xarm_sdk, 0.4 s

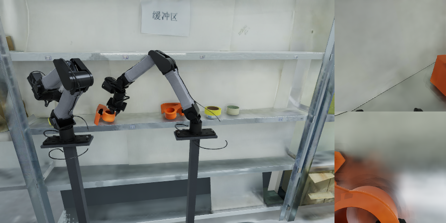R 246 124 47, 44 28 -85, -11 -92 -37, 15. L 240 362 168, 90 -35 -27, -42 -86 -28, 46. Camera -841 -55 435, 94 -12 -33, -13 -99 0
right.set_servo_cartesian([245.9, 123.7, 46.9, -156.8, -21.8, -15.9])
right.set_gripper_position(137)
left.set_servo_cartesian([240.1, 361.6, 168.2, -134.1, -67.1, -69.4])
left.set_gripper_position(422)

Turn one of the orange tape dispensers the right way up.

right.set_servo_cartesian([248.4, 121.6, 46.0, -158.0, -23.4, -14.8])
right.set_gripper_position(0)
left.set_servo_cartesian([250.0, 361.0, 207.2, -105.0, -55.5, -105.2])
left.set_gripper_position(424)
